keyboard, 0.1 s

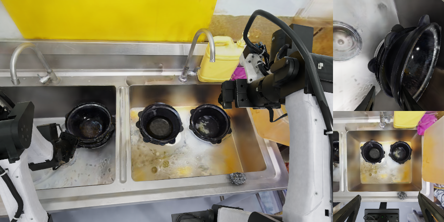R 240 438 323, -5 90 44, 99 1 10, 92. L -273 860 359, 15 79 59, 32 -61 73, 39. Camera 1000, 10 84 53, 99 -12 0

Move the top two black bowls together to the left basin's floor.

L> f3 w2 e1
